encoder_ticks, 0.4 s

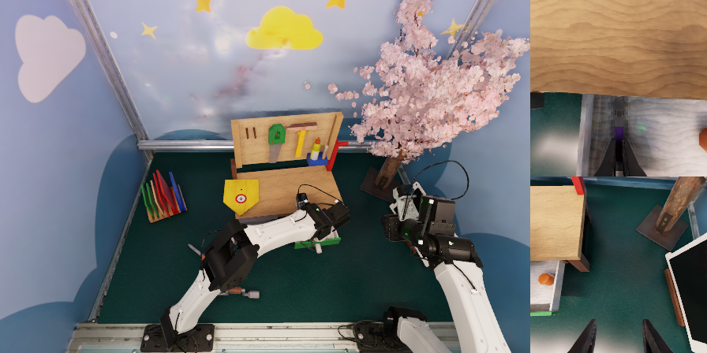R joints -7 51 49 -44 -9 -9, 268 -312 220, 71 5 -70, 8 -100 0, 43. L joints -60 128 108 -59 -28 -67, 305 -68 94, 49 8 -87, 17 -98 0, 7. Camera -124 68 897, 63 -1 -77, -1 -100 1
1967,2633,2611,1549,1947,1948,43,1366,3507,3273,1381,1734,1283,7

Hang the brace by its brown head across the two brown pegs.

1967,2633,2611,1549,1947,1948,43,1412,3575,3474,1194,1880,1311,0
